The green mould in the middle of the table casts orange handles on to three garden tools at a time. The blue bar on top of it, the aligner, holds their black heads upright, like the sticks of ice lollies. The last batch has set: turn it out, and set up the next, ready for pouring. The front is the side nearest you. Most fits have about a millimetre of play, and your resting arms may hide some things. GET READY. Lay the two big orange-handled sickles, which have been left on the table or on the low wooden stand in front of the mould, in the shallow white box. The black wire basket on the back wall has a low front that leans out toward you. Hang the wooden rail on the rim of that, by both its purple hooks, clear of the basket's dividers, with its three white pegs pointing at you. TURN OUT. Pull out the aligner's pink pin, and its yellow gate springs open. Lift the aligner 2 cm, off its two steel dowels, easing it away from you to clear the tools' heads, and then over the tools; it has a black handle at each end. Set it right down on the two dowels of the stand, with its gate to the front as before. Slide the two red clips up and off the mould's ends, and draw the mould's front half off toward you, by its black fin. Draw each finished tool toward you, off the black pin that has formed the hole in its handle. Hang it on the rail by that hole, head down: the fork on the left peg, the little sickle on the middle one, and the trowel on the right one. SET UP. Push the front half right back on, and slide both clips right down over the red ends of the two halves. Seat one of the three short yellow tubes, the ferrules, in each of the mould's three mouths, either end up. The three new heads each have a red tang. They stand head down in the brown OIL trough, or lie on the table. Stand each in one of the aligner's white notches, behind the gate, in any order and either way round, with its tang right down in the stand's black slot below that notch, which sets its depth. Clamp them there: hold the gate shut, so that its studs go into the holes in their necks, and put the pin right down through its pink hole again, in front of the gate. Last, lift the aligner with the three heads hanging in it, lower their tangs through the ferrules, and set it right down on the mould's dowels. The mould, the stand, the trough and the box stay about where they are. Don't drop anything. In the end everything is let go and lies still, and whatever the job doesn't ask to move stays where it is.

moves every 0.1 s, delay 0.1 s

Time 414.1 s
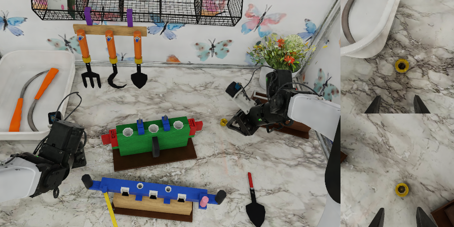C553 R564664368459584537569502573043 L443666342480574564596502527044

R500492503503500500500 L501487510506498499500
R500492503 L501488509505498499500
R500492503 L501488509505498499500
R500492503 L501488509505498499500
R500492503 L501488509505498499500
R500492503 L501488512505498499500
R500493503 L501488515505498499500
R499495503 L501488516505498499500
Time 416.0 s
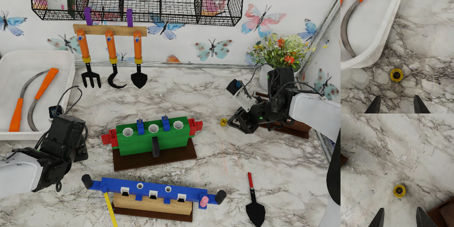C553 R564662369459582539569500572043 L444663346481572566596500528044

L499497503
L499497502
L499497502
L499497502
L499497502
L499497502
L499497502
L499498502
L499498501
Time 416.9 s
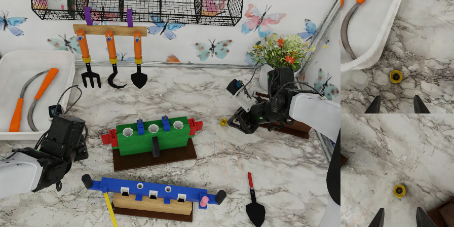C553 R564662369459582539569500572043 L444663346481571567596500528044

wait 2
R498506503500500500492 L498504506500500500492
R495513506500500500492 L496509511500500500492
R495512506500500500495 L497509510500500500495
R494517506 L499511510
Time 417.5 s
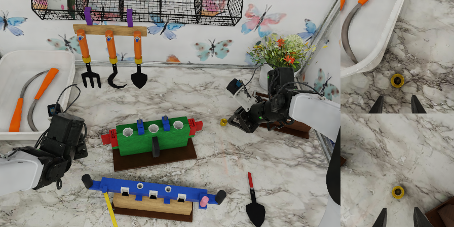C553 R564662370459582540569499572036 L443664348479571567595500530037

R493516506 L501509510
R492516507 L501509512
R494513505 L502506509
R495511505 L503505507
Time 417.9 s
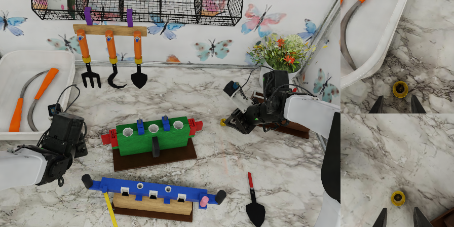C553 R563666371459582540569500572036 L441667351478571567595500531037

R495510505 L504505507500503499500
R494511506 L503507507500503499500
R494513505 L503509507499503499500
R494513505 L503509507499503499500
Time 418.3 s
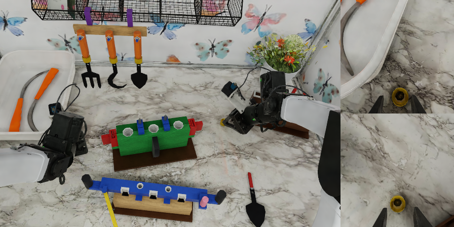C553 R562668372459582540569500572036 L441669353477570567595500531037

R496511504 L504506506499503499500
R497508503 L505504504499504499500
R497506502 L505502502499504499500
R497505502 L505502501499503499500
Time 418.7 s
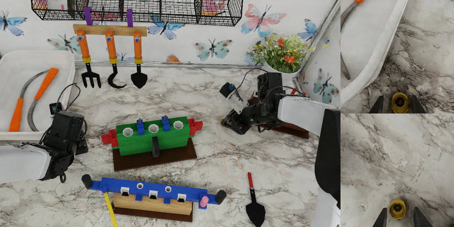C553 R561670373459582540569500572036 L441670354477570567595500531037

R498505501 L504503500499503499500
R498505501 L504503500499503499500
R498506500 L504503500499503499500
R498506500 L504504499499503499500
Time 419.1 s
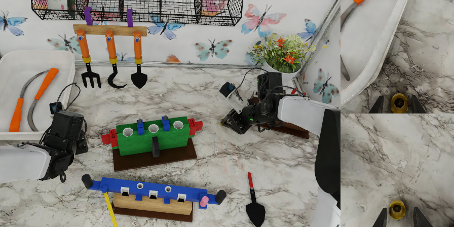C553 R561670373459582540569500572036 L441670355478570568595500531037

R498506500 L504504499498503499500
R498506500 L503504499498503499500
R498506500 L503504498
R498505500 L503504498
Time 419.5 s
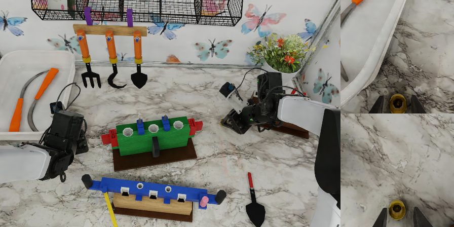C553 R561670373459582540569500572036 L441669355479570568595500530037

R498504500 L503504498
L503504498
L503504498
L502504498
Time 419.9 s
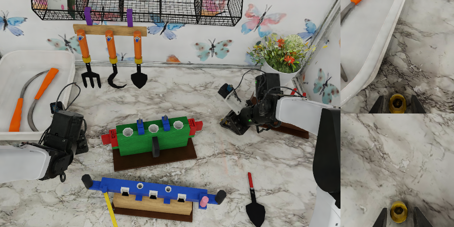C553 R560671373459582539569500572036 L441670355479570568596499530037

L501503498
L501502499
L500502499
L500502499
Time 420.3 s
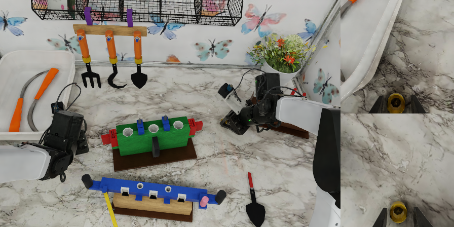C553 R560671373459582539569500572036 L442670355480571568596499528037

L500502499
hold
L500502499
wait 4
R500500500500500500464 L500500499500500500464
R500500500500500500464 L500500499500500500464
R500500500500500500480 L500500499500500500480
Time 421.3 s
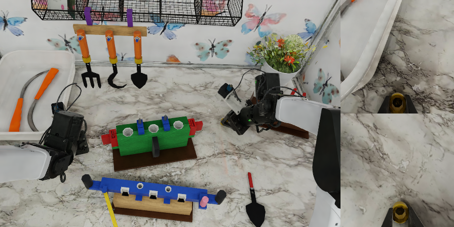C553 R560671373459582539569500572021 L442670355480571568596499528021

R500500500500500500479 L500500499500500500480
R500500500500500500479 L500500499500500500480
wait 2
R500487500 L500487499
R499473500 L500474499
R494457496 L506457498
R489445492500499500490 L512441499
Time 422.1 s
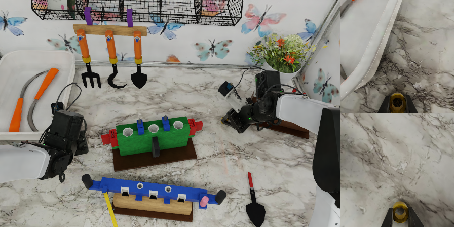C553 R560669374460583539569500572021 L442669354480572566596501528021

R480433484500497500490 L523433498502501499490
R473426481501497501490 L530435492
R468428475500496501490 L534443486499500501490
R465434471499496500490 L534448482497499501490
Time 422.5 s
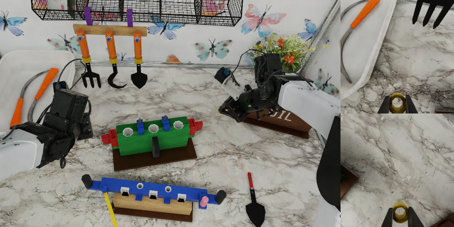C553 R553652373458582539567498575021 L451649356485570570597497524021

R466449469498497500490 L532459482497498502490
R467461469497497500490 L529466482498497502490
R471469471497498500490 L526474483499497502490
R470476473498498500490 L528485485499497502490
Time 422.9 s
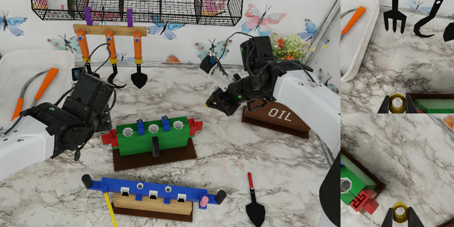C553 R540639366456582536562499579021 L465636353488571570598497519021

R468479474500498500490 L531492487499497502490
R467481474501498500490 L534497489499497502490
R467485475502498501490 L533501490500497502490
R472491476501498501490 L529500492501496501490
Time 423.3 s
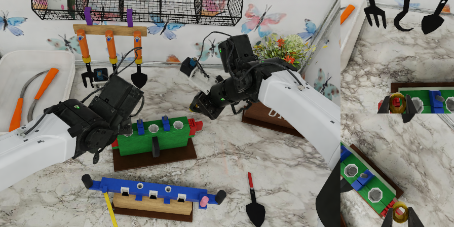C553 R527635359454583532558500582021 L478634349490572568599498516021

R477494480 L524500493502496501490
R488493489 L513498496502495501490
R496497495503501501490 L503503499502495501490
R503500498504502501490 L497507501502495501490
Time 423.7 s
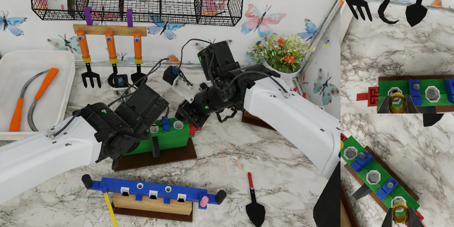C553 R519637353454584529555502583021 L487635346491573568599498515021

R504504499504501501490 L496510501503496502490
R504500499504501501490 L496510501502496502490
R502495501505501502490 L496511501502496502490
R502494501505501502490 L497510502503497501490
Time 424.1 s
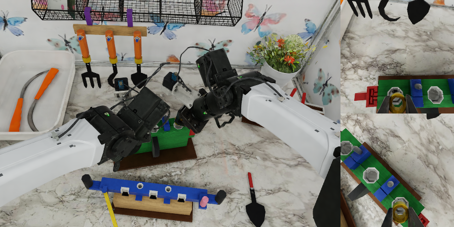C553 R519642353455584529556502583021 L487638346489573568599499517021

R502497500504501502490 L496510502503497501490
R503498499504500501490 L496510501503497501490
R503498500504500501490 L497508502503497501490
R503496500504500501490 L497507502503497501490
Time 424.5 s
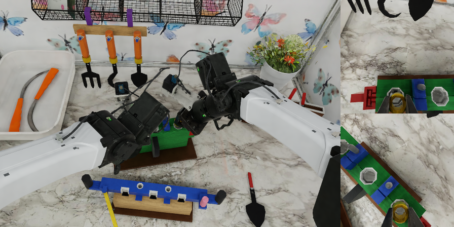C553 R519644353454584529556501583021 L487641346489573568599499517021

R502494500503500501490 L497505502502497501490
R503493499503500501490 L497503502502497502490
R503492499503500501490 L497502501502497502490
R503493499503500501490 L497501501502497501490
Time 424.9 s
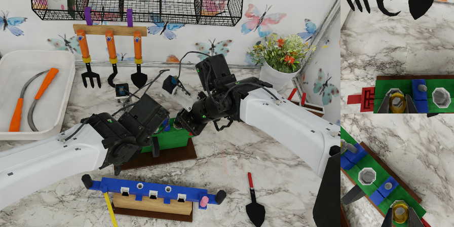C553 R519644353454584530556501583021 L487642347489573568599499517021

R503493498 L496500501503497501490
R503493498 L496499501503497501490
R503493498 L496500501502497501490
R503492498 L496499501502497502490
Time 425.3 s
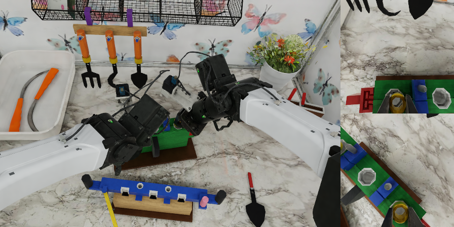C553 R519644353454583530556501583021 L487643347490573568599498517021

R503492498 L496499501502497502490
R503492498 L496499500502497502490
R503493498 L496499501502497501490
R503492498 L496499501502497502490
R503492498 L496499501502497502490
R503491499 L496499501502497501490
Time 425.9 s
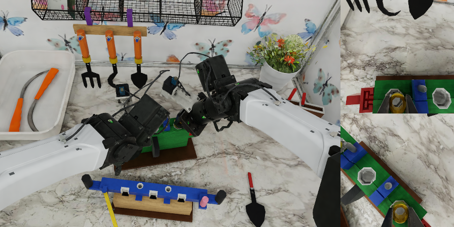C553 R519645353454584530556501583021 L487643347490573568599498517021

R503491499 L496499501502497502490
R503491499 L496499500502497502490
R503491499 L496499500502497502490
R502491500 L496499501502497501490
R501494500 L496499501502497501490
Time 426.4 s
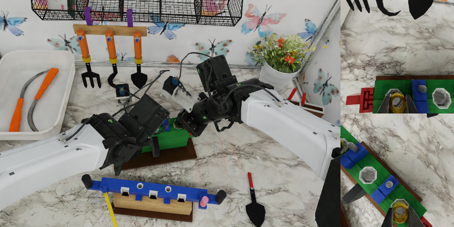C553 R519644352454583531556500583021 L487643347490573568599498517021

R500498500 L496499501502497502490
L496499500502497502490
L496499500502497502490
L496499501502497502490
L496499501502497502490
L496499501502497502490
R501504500 L496501501502497501490
R501506500498500499490 L496504501502496501490
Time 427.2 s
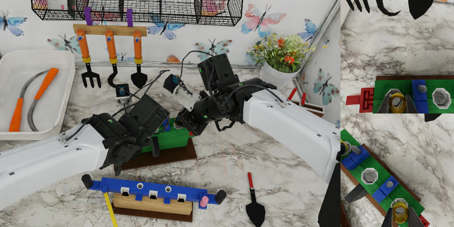C553 R519642353453582532556500583021 L487643347489573568599499517021

R500508500 L496504501502497501490
R500510501 L496504501502497501490
R500512501497500499490 L497503500502498501490
R500515501496500498490 L497502500
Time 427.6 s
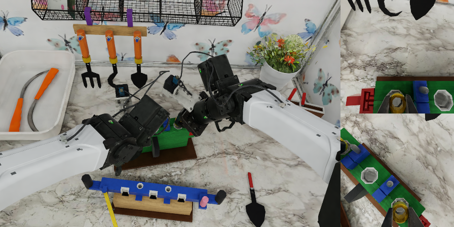C553 R520643352453582532556500583021 L487643347489572568598499518021

R499515500496500498490 L497502500
R499514500496500498490 L497501500
R500514500496500498490 L497501500
R500513501497500499490 L497501500
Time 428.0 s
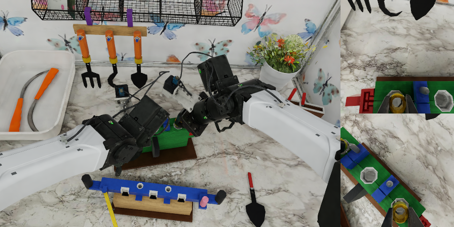C553 R520643352453583532556500583021 L487643347489572569598498518021

R500513501497500499490 L497501500
R500513500496500499490 L497501500
R499513500496500499490 L497501500
R499513500496500499490 L497501500
R499513500496500499490
R499513500497500499490
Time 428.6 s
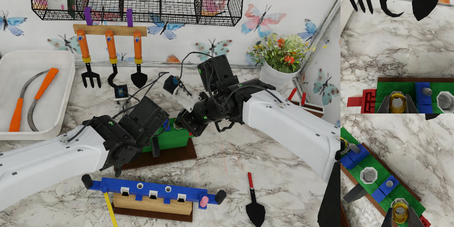C553 R520643352453583532556500583021 L486644347487571569598499519021

R499513500497500499490
R499511500497500499490
R500509500
R500509500
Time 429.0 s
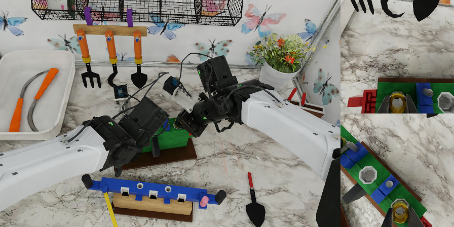C553 R520644352454583531556500583021 L486644347487571569598499520021

R500509500
R499509500
R499509500
R499509500
R500508500
R500508500
R500507500
R500505500
R500505500
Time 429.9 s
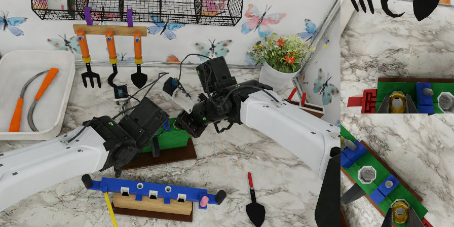C553 R520645352454584530556501583021 L486644347487571569598499520021

R499505500
R499505500
R499506500 L500502500499500501490
R500508500 L500505500
R500507500 L500508500498500502490
R500507500 L500510500498500502490
R499507499 L500508499
R499507499 L500506500
R500507500 L500506500
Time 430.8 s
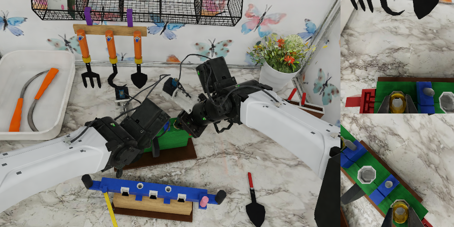C553 R520646353454584530556501583021 L486645347486571569598500520021

R500507500 L499506500
R500507500 L499505500
R499507499 L499505500
R500506500 L499506500
R500506500 L500506500
R500506500 L499505500
R499507499 L499505500
R499506499 L499505500
R500506500 L499506500
R500504500 L499506500
R500504500 L500505500
R500504499 L499505500
R500504500 L500505500
R500504499 L500505500
R500504499 L499505500
R500504499 L499505500
R500504500 L499505500
R500504499 L500505500
R499503499 L500505500
R499503499 L500505500
R500503500 L499505500
R500503500 L499505500
R500503500 L500505500
R500503499 L500505499
R500503499498500499514 L500505499498500500514
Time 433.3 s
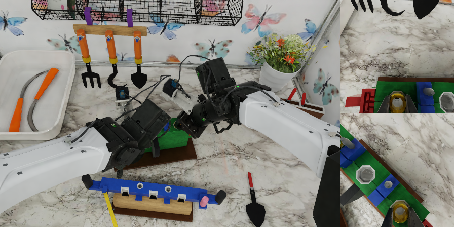C553 R519646353454584530556501583021 L486645347486571569598501520021

R500503499498500499509 L500505500498500500510
R500503499498500499508 L500505500498500500508
L501502499
L501502499
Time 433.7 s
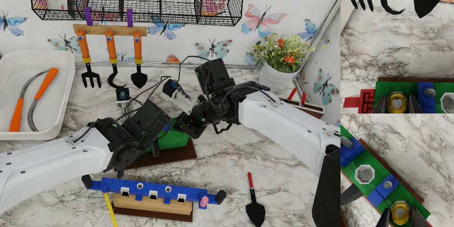C553 R519647353455584530556501583030 L486646347485571569598501520031

L500502499
L500502499
L501502499
L501502499
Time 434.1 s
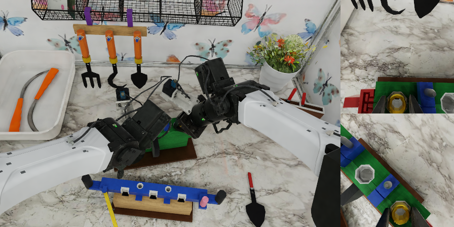C553 R520647352455584529556502583030 L486646347485571569598501520031

R501489499 L501490497
R502477499 L501480495
R503466499 L500468494
R504461498 L501459493
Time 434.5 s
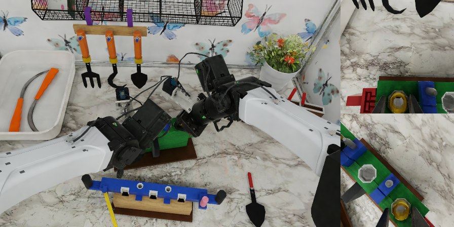C553 R520644352455585528556502583030 L486645347484572568598502520031

R514472489499505500505 L508466480499506499513
R525482482498511499505 L513475466499511499513
R524488483498510499500 L511482468499511499508
R526490483498512498500 L512489466498513499500
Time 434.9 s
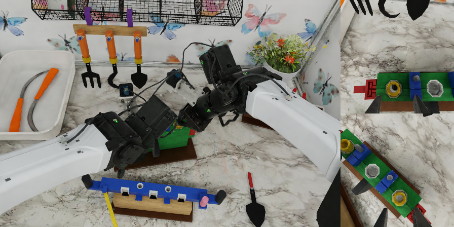C553 R523638350457586528559504580034 L489638342487572568599502516043

R525491485498514498500 L514493465497514500500
R529495481497516498500 L517495458497517500500
R523494486499513499500 L515492467498514499500
R524492487499513499500 L515491467498515498500
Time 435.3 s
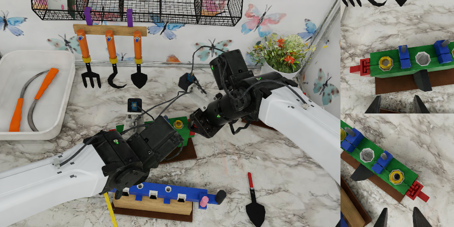C553 R530638346463588529569505572034 L494639331494574568600505503043

R525493487499514499500 L516491467498515498500
R529495483498516498500 L519493460497518498500
R523494486499513498500 L517491468498515497500
R523495486499513498500 L517491468498515497500
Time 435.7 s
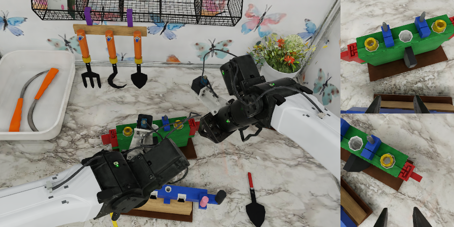C553 R537638342469590530577505563034 L499640321503575566599506489043

R525498485499514498500 L517492466498515497500
R530502481497516498500 L519493459497518498500
R523499485499513498500 L516492467498515498500
R523500486499513498500 L516492468498515497500
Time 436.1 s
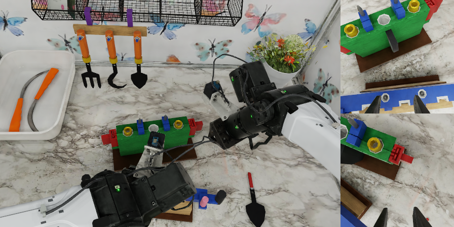C553 R543638338475592531585506553034 L504641311512576563597506475043

R524504485499514498500 L516493466497515498500
R529508481498516498500 L518494459497517498500
R523504486499513498500 L516492467497514498500
R523506487500513498500 L514493467497514498500
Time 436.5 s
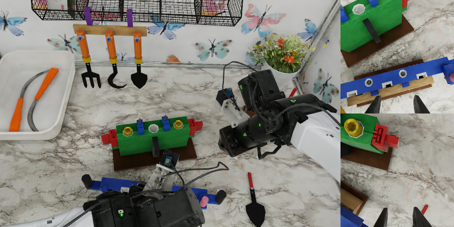C553 R550641334481594530591505542034 L510641300520578560592505462043

R524510487500514498500 L514493465497515498500
R529516483499516497500 L517493459497518498500
R522509490501513498500 L513493466497515498500
R521510492502513498500 L514492467497515498500
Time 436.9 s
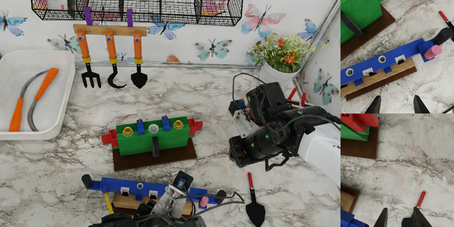C553 R557646328487596527595505529034 L515642290527579555586505450043

R523514492502514498500 L515492465496515498500
R528522487501516497500 L519493458496518498500
R522515492502512498500 L516492466497515497500
R521515493502512498500 L517492467497515497500
